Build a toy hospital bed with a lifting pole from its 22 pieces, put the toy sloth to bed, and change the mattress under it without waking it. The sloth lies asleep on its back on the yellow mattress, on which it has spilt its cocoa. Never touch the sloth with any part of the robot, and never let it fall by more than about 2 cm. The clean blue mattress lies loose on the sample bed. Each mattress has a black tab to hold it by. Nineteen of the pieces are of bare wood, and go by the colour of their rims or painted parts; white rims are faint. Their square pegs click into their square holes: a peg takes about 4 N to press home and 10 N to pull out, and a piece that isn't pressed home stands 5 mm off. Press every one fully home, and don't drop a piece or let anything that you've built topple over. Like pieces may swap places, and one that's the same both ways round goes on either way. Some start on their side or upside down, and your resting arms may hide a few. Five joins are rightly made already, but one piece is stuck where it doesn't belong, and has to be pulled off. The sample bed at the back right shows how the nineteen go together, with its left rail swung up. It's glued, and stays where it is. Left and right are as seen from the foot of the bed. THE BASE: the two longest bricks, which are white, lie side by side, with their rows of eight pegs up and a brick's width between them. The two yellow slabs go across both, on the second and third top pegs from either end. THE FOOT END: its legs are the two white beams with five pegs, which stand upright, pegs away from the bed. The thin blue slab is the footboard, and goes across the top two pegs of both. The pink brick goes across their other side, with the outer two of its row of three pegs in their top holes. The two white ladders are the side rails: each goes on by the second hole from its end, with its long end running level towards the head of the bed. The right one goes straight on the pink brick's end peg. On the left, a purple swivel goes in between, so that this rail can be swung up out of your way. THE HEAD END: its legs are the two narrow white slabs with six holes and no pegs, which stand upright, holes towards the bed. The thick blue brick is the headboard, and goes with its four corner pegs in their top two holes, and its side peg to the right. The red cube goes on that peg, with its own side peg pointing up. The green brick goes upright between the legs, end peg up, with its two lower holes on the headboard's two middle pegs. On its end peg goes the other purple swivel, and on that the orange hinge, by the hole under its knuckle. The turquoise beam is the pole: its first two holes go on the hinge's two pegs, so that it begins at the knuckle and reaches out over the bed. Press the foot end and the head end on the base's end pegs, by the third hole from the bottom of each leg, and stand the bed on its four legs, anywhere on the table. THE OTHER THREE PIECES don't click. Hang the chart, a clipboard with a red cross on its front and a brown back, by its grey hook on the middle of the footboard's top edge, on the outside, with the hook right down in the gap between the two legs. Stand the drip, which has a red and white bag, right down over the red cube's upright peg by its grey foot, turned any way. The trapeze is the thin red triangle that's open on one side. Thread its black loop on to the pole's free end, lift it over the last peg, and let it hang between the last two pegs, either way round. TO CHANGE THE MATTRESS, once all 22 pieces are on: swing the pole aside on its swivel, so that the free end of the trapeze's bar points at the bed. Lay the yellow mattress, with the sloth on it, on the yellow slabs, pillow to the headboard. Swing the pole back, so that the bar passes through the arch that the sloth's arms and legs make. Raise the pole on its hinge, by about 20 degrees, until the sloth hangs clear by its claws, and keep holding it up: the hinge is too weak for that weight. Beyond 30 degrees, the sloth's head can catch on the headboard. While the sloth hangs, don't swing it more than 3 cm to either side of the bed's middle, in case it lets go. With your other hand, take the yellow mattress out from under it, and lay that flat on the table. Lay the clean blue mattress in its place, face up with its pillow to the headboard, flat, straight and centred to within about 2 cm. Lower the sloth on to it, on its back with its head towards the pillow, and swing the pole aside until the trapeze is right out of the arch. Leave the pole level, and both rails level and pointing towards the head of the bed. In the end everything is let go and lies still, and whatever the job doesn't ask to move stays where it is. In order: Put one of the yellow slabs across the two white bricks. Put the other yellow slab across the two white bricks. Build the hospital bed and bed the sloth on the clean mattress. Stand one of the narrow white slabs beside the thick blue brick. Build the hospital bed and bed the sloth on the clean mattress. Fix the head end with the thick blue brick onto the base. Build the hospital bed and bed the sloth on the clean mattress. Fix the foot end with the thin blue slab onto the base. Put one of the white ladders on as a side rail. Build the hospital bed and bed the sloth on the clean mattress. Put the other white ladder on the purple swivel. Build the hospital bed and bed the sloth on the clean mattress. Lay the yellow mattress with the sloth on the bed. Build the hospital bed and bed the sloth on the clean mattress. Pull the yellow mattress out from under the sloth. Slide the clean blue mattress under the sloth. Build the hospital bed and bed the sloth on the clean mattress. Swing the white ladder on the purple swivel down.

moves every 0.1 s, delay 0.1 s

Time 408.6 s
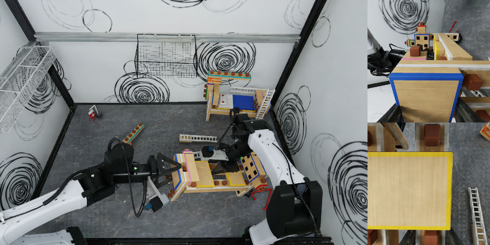C550 R526678346438578490483499598032 L497656332594529519471596496064

L501503501
L501502501
L501501501
L501501500
